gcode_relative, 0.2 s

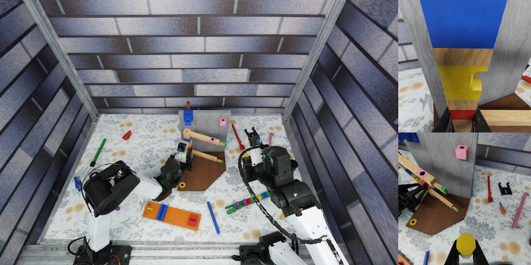R 261 -224 263, 79 25 -56, 31 -95 0, 18. L 407 -3 118, 94 -33 -11, -34 -94 -4, 24. Camera -122 -53 875, 64 0 -77, 0 -100 0

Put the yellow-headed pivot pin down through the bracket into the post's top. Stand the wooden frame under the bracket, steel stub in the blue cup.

T1 G91 G1 X0.0 Y0.0 Z0.0 A0.0 B0.0 C0.0 S0.0
T2 G91 G1 X3.1 Y0.1 Z-3.6 A0.1 B1.7 C0.1 S0.0
